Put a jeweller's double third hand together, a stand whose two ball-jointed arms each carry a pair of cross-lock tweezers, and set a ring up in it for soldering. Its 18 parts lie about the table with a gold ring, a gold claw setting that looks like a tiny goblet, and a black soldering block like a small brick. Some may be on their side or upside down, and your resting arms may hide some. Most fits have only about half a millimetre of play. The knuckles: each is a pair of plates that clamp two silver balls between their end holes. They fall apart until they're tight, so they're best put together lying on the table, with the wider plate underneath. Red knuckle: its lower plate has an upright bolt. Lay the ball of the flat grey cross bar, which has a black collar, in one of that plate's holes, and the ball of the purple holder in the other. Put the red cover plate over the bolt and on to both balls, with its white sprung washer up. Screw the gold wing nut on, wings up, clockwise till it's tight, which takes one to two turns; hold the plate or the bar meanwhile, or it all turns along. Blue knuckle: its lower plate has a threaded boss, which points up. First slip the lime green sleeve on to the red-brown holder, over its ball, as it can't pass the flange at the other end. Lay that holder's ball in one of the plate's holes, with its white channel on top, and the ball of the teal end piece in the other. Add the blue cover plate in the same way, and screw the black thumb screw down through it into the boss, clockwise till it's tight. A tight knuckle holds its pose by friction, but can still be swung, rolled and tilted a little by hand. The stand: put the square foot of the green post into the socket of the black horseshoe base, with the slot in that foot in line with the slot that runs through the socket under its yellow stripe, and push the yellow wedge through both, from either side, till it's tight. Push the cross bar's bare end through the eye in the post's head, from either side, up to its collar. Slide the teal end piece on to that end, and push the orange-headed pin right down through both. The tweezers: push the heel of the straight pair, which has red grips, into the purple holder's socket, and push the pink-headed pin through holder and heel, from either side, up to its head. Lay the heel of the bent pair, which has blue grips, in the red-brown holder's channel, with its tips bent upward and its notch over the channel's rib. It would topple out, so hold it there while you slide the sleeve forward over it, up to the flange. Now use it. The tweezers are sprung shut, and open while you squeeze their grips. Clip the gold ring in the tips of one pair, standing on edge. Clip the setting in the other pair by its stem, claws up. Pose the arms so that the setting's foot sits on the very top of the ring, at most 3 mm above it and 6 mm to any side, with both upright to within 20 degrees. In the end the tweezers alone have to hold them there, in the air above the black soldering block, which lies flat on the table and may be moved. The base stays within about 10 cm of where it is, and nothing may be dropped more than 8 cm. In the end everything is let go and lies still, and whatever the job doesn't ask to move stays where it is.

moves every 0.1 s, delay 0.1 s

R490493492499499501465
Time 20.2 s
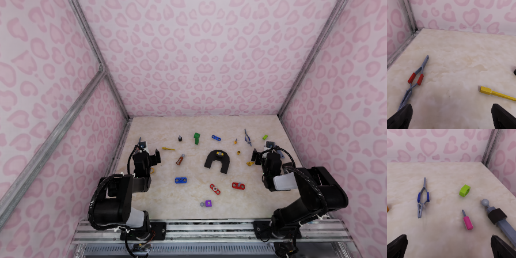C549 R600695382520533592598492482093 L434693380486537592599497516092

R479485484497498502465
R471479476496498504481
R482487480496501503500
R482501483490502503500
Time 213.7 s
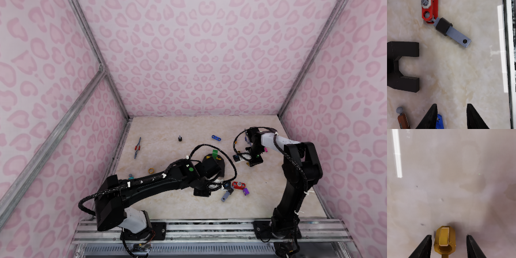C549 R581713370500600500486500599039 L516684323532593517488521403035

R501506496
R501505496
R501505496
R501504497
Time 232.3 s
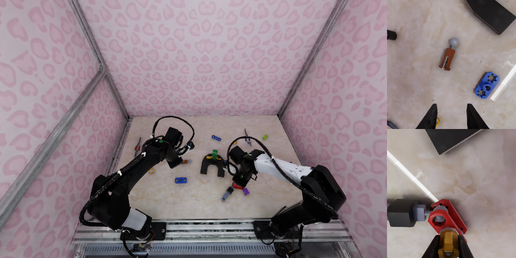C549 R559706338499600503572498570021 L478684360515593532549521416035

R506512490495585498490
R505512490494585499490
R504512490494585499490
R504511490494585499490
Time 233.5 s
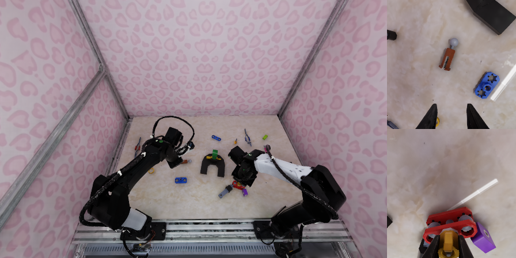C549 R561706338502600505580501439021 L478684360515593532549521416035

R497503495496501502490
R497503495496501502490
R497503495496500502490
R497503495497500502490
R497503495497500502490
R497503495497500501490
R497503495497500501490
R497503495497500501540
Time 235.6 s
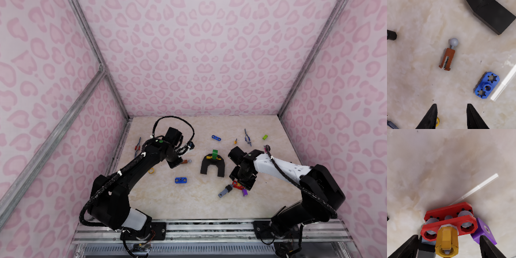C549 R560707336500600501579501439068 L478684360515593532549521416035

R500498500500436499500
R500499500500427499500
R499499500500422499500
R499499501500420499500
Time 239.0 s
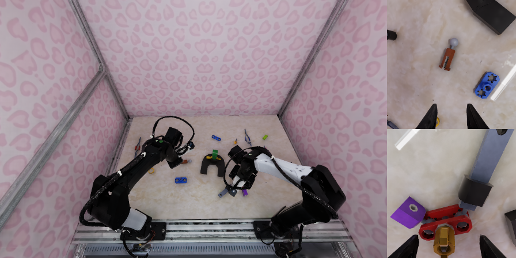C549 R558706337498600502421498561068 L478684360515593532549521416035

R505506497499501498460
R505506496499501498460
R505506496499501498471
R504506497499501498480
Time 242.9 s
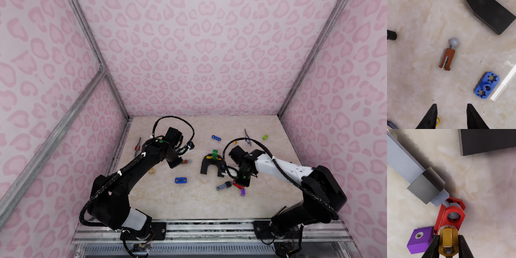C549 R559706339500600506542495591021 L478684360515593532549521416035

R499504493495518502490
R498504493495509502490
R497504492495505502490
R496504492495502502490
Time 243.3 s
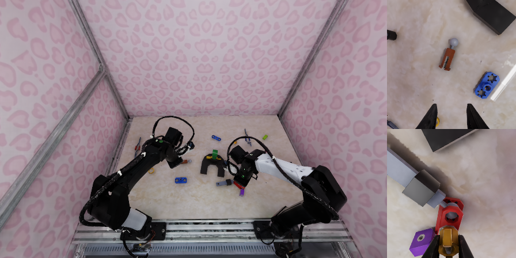C549 R560706339501600506560495580021 L478684360515593532549521416035

R496504492496501502490
R496504492496501502490
R496504492495501501490
R496504492496500502490
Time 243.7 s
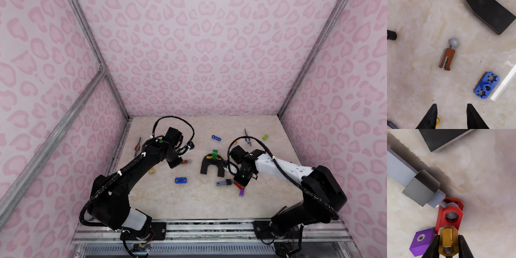C549 R560706339501600506562495579021 L478684360515593532549521416035

R496504492496500502490
R496504492496500502490
R496504492496500501490
R496504492496500502490
R496504492496500502490
R498508490494499501490
R499510488493499500490
R500512486492500499490
R500512486492499499490
R500512487493522500490
R500512487493545500490
R500512486493563501490
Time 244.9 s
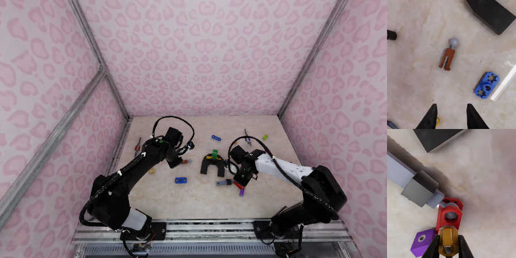C549 R560706339501600506569495572021 L478684360515593532549521416035

R500512486494573501490
R498508490495555502490
R495504493496535503490
R494504493496518503490
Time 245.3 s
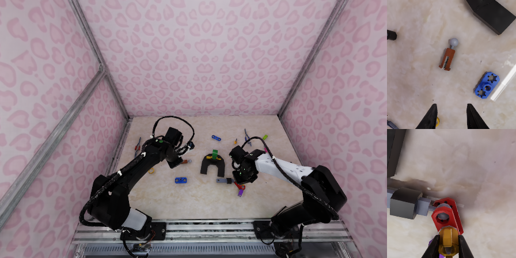C549 R561706339502600506597497523021 L478684360515593532549521416035

R494504493496509503490
R494504493496504503490
R494504493496502503490
R494504493496501503490
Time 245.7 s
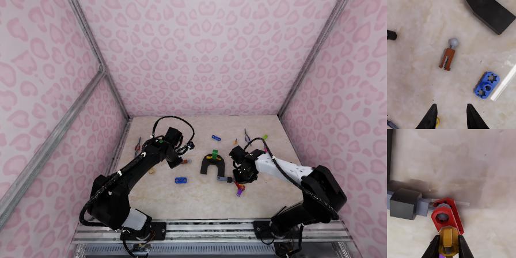C549 R561706339502600506599497512021 L478684360515593532549521416035

R494504494496500503490
R494504494496500503490
R494504493496500503490
R494504493496500503490
R494504494496500503490
R494504494496499503490
R494504494496499503490
R494504494496499503490
R495507491495500502490
R497510489494500501490
R498512488493500500490
R498512488493499500490
R498512488493522501490
R498512488494544501490
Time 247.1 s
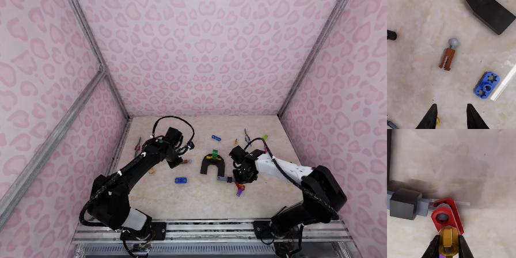C549 R561706339502600506599497510021 L478684360515593532549521416035

R498512488494563502490
R498512488494573502490
R495508491495555504490
R493503494497535504490
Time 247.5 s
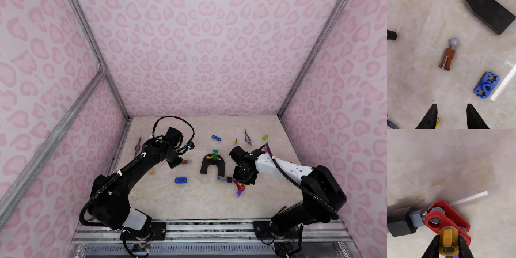C549 R562706339503600505591499458021 L478684360515593532549521416035

R493503494497518504490
R493504494497510504490
R493504494496506503490
R493504494497504503490
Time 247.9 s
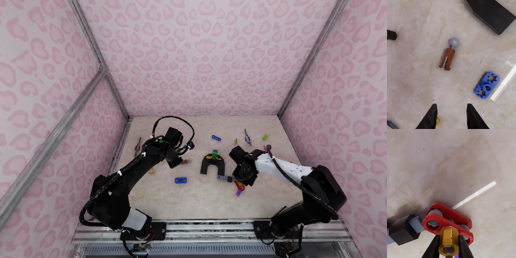C549 R562706339503600505581500441021 L478684360515593532549521416035

R493503494497503503490
R493504494496502503490
R493504494496502503490
R493504494496502503490
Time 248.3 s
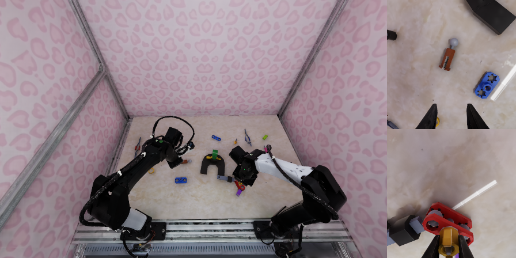C549 R562706339504600505580500439021 L478684360515593532549521416035

R493503494497502503490
R493504494497502503490
R493504494496501503490
R493504494497501503490
R493504494497501503490
R493504494496501503540
R493504494497501503540
R494502496497501503540
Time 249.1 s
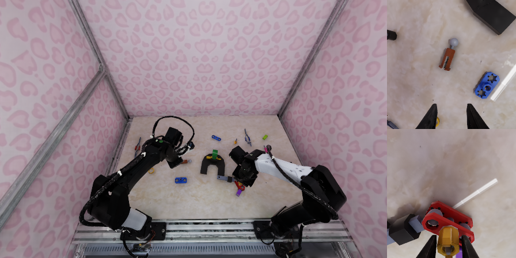C549 R561707337502600502579500438043 L478684360515593532549521416035

R496496504502500501511
R499494508504499500505
R500495508504499499500
R500495508504499499500
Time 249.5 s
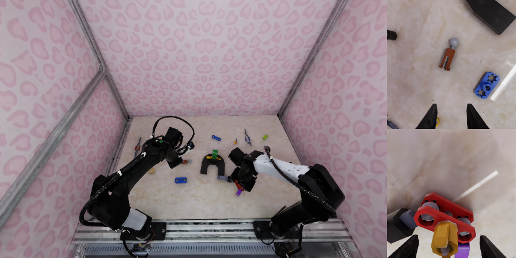C549 R560709335499600498578500437068 L478684360515593532549521416035

R500495508504499499500
R501495507503499499500
R501497504
R502495502
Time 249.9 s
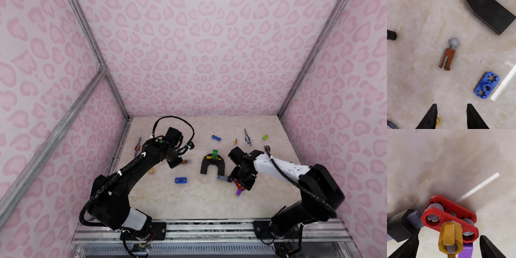C549 R560708337499600501578501437068 L478684360515593532549521416035

R502493500
R501494499500477499500
R502495498500454499500
R502497497500436498500
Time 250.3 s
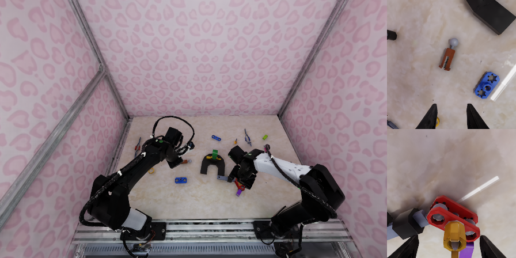C549 R559707338500600502583501445068 L478684360515593532549521416035

R502498497500426498500
R502498497500422498500
R501499497499419498500
R501499497499418498500
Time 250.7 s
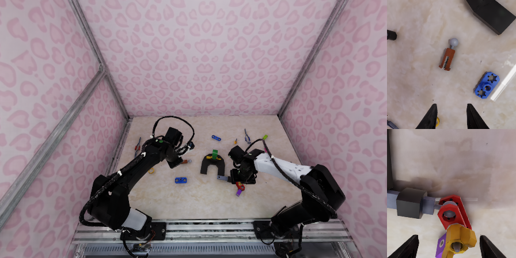C549 R559706338500600502600500509068 L478684360515593532549521416035

R501499497499417498500
R500499497499417498500
R500499497499417499500
R499499497499417499500
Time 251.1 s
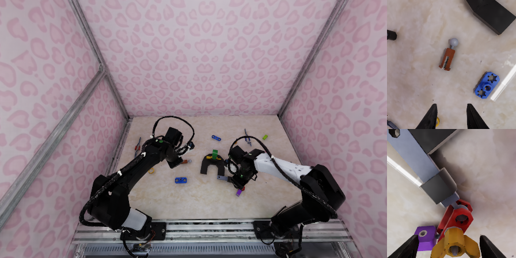C549 R559706338500600502565498576068 L478684360515593532549521416035

R499499497499417499500
R499499496498417499500
R499499496498417499500
R498499496498417499500
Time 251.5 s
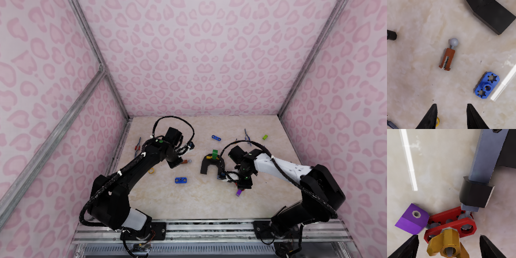C549 R559706338501600503492497600068 L478684360515593532549521416035

R498499496498417499500
R498499496498440500500
R498499496498462501500
R498499496498480502500
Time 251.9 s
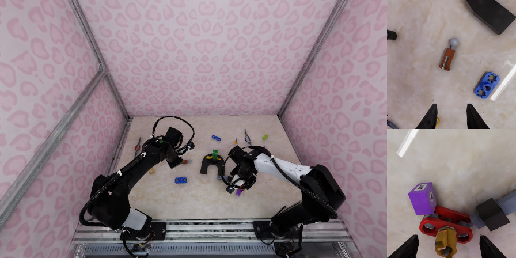C549 R559706338502600503430499572068 L478684360515593532549521416035

R498499496498489502500
R498499496498494502500
R498499496498497502500
R498499496498499502500
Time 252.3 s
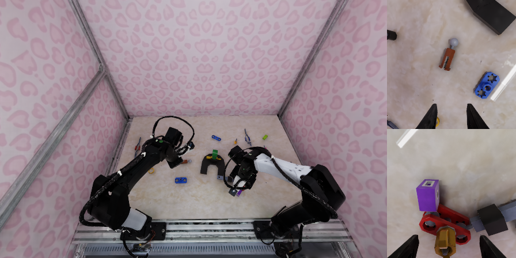C549 R559706337502600503422500562068 L478684360515593532549521416035

R498499496
R499500496
R500500497
R501500497
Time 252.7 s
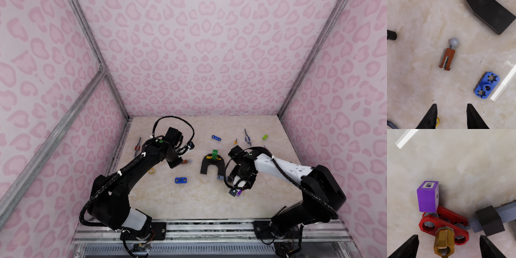C549 R559706337500600502421499561068 L478684360515593532549521416035

R501500498
R501500498
hold
hold
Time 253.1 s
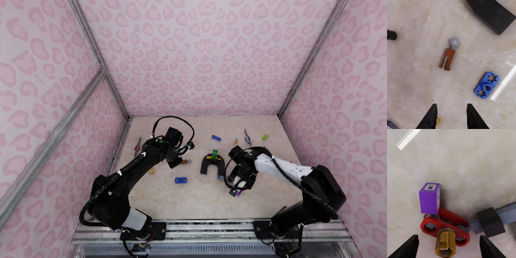C549 R559706336500600501421499561068 L478684360515593532549521416035

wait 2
R504504503499501499500
R507507506498500498500
R506507505
R504506503
R501505502
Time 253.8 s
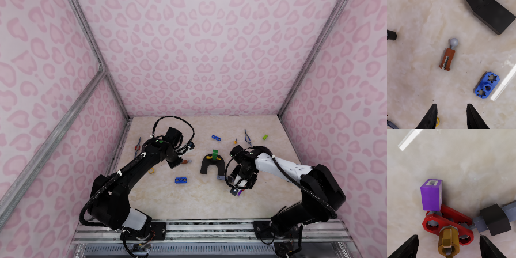C549 R560706337500600500422500563068 L478684360515593532549521416035

R500504502499499499460
R500504502500499499460
R500504502500499499460
R500504502500499499471
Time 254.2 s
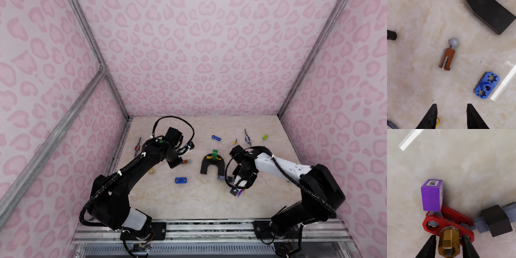C549 R560707337501600500422501562025 L478684360515593532549521416035

R500503502500499499480
R500503502500499499481
R500503502500499499481
R502506499499500499490
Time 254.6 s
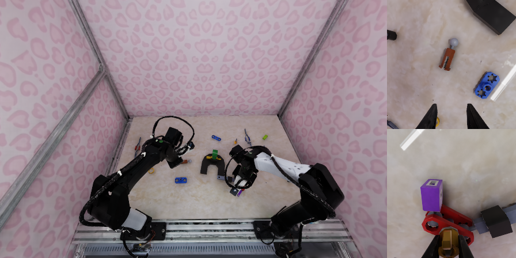C549 R560707337501600499421502562021 L478684360515593532549521416035

R503509497498500498490
R504511496498500498490
R504510496498523497490
R504510496499545497490
R504510496499565497490
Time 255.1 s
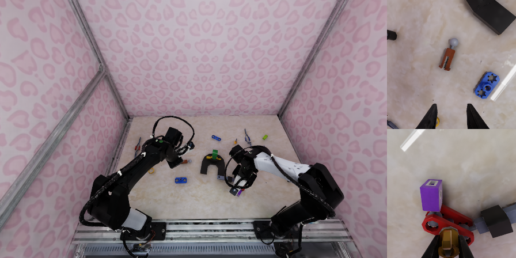C549 R560707337501600499425502566021 L478684360515593532549521416035

R504510496500577497490
R503506499501562498490
R502502503502545500490
R503503503501530500490
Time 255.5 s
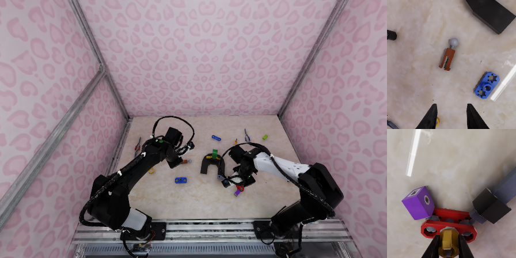C549 R559707337500600498465502594021 L478684360515593532549521416035

R504503503501522499490
R504503503501518499490
R504503503501516499490
R504503503501515499490
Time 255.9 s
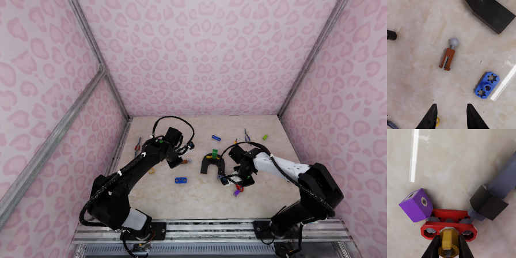C549 R559707337500600498475502597021 L478684360515593532549521416035

R504503503501514499490
R504503503501514499490
R505503503501514499490
R505503503501514499490
R505503503501514499490
R504503503501514498490
R505503503501514498490
R505503503502513499490
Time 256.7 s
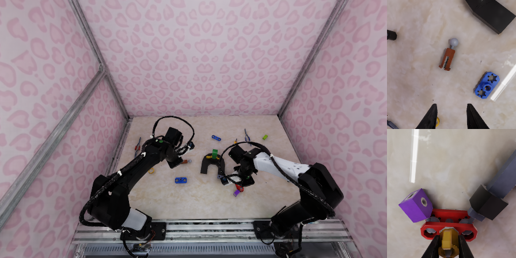C549 R559707337500600498476502597021 L478684360515593532549521416035

R506506501500513498490
R507508499499513497490
R509511497498513496490
R509510498499535496490
R509510498499558496490
R509510498500577495490
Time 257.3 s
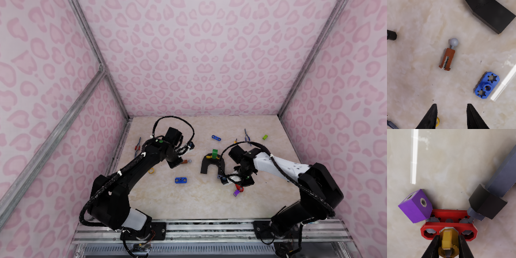C549 R559707337499600497484502599021 L478684360515593532549521416035

R510510498500588494490
R509506503502572495490
R510503508503555496490
R513503509504539494490
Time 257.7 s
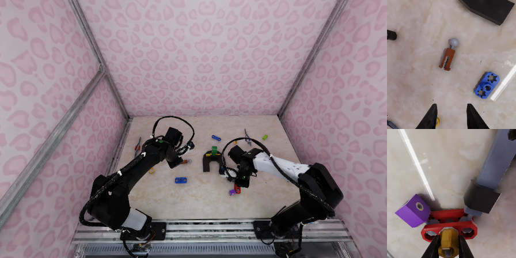C549 R557706336495600495536506593021 L478684360515593532549521416035

R515503510504527493490
R516504510504521493490
R516504510505517492490
R517504510505515492490
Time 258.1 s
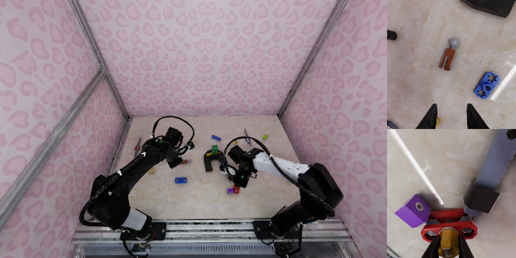C549 R556706335494600495550507586021 L478684360515593532549521416035

R517504510505515492490
R517504510505514492490
R517504510505514492490
R517504510505514492490
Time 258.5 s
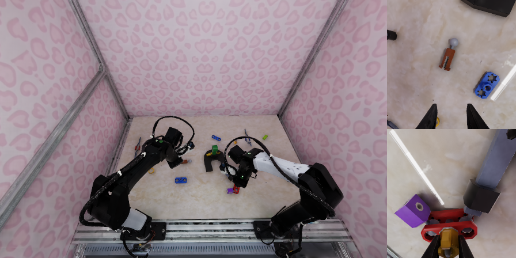C549 R556706336494600495551507586021 L478684360515593532549521416035

R517504510505514492490
R517504510505514492490
R517504510505514492490
R517504510505513492490
R514503508504510494490
R511502506503507495490
R509502505502505496490
R506501504502502497490
R503501503501500499490
R501500502501497500490
R500500501501497500490
hold
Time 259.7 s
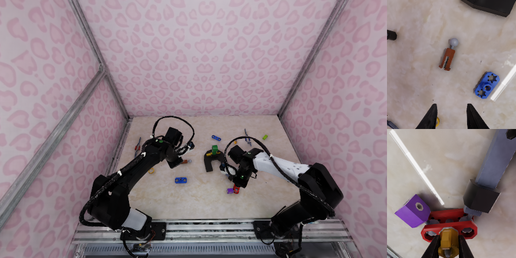C549 R556706336494600495550507586021 L478684360515593532549521416035

hold
R500500502
R500500502
hold
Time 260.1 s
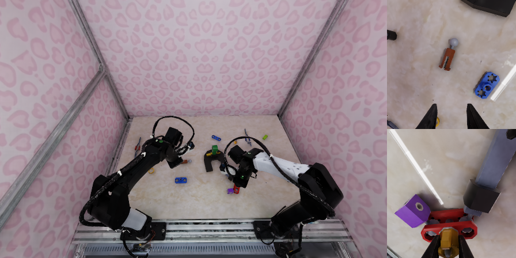C549 R556706336494600495549507587021 L478684360515593532549521416035

hold
R500500501500500500517
R500500501500500500517
R500500501500500500515
R500498499
R500497499
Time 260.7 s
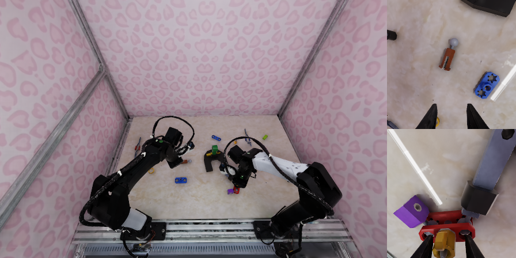C549 R556707336495600496549506587036 L478684360515593532549521416035

R500497499
R500497499
R500497499
R500497499
R500497499
R500497499
R500498500
hold
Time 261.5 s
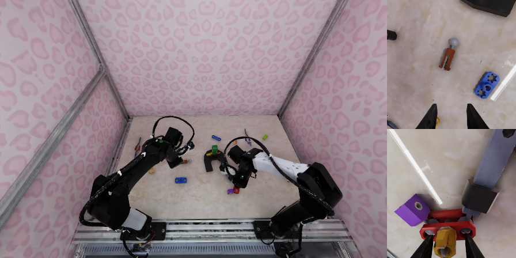C549 R557707336495600496549506587036 L478684360515593532549521416035

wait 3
R499501499501500498500
R499502498502500495500
R499504498503501493500
R500505497503501491500
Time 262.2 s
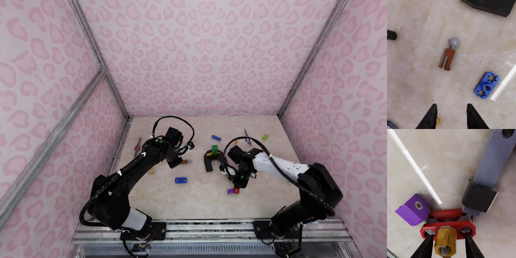C549 R556707336496600496549505587036 L478684360515593532549521416035

R501505499502502492500
R503505500501502494500
R503505501500502495500
R503506500500502496500
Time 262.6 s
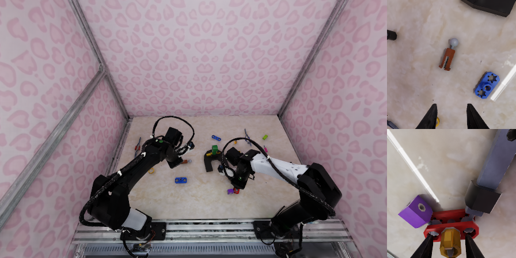C549 R555706335500600499549501587036 L478684360515593532549521416035

R503506500500501497500
R502506499499501497500
R502505499
R501504499
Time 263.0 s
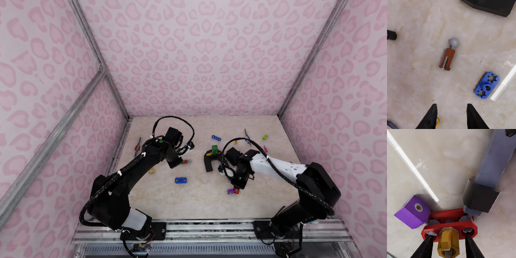C549 R556707335502600499550500587036 L478684360515593532549521416035

hold
hold
R500500500500500500464
R500500500500500500464
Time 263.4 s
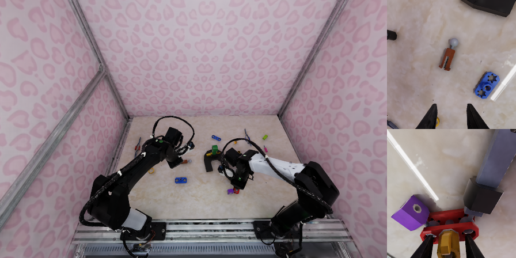C549 R556708335503600498550500586029 L478684360515593532549521416035

R500500500500500500480
R500500500500500500480
R500500500500500500480
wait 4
R500485500 L510499500497504494510
R500470499501499500490 L520498499494508487510
R499471500 L520497500495507488506
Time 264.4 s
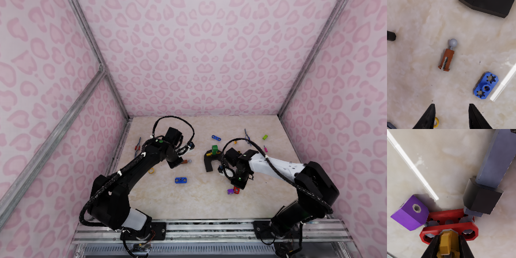C549 R556707335504600498550500587021 L479684360518593531549519415042

R499463501504497504490 L522497500494508486500
R501458501505495505490 L524497499493509485500
R501455501506494506490 L524496500493509485500
R498455505509490510490 L528496500492511483500
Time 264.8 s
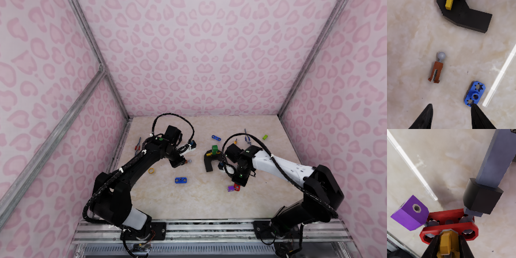C549 R555697336501600501548498587022 L484683360531592524545508411045

R497460505512487512490 L533495498491513480500
R497467506513484514490 L536494497490514477500
R493470508515482516490 L537493496489514476500
R491476510515481517490 L538491496489515475500
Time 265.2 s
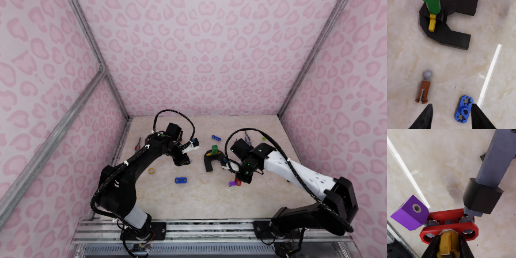C549 R555686337492599512540492591022 L492683359548587512536492407045

R488481510516481517490 L539490497490515475500
R486484511516480518490 L539489496490515474500
R484483512518480519490 L538489495489515474500
R483482514519479520490 L538488495490515473500
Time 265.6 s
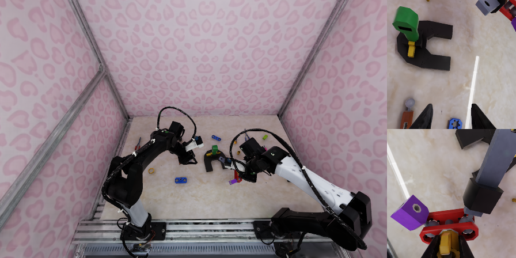C549 R555682339477595522527485595022 L502682359566575496522476405045

R481480514520479521490 L538487495490515473500
R480480515520479521490 L538487494490515473500
R479480514521478522490 L537486495489515473500
R479480514522478522490 L538485494489515472500
